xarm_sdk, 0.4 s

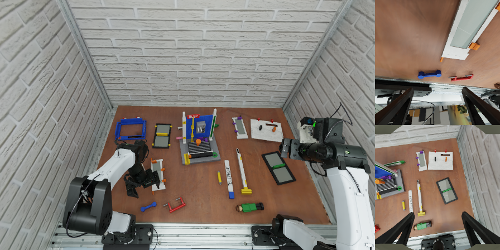R 247 -339 291, 55 -7 -83, -14 -99 -1, 88. L 156 240 81, -26 -20 -94, 40 -91 9, 88. Camera -121 68 897, 62 0 -78, 1 -100 1
right.set_servo_cartesian([246.6, -338.6, 290.9, -179.4, -33.8, -8.5])
right.set_gripper_position(849)
left.set_servo_cartesian([156.1, 240.0, 81.4, 174.6, 18.6, 21.6])
left.set_gripper_position(848)

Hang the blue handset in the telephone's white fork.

right.set_gripper_position(845)
left.set_servo_cartesian([136.0, 246.2, 66.2, 179.7, 19.0, 25.3])
left.set_gripper_position(846)
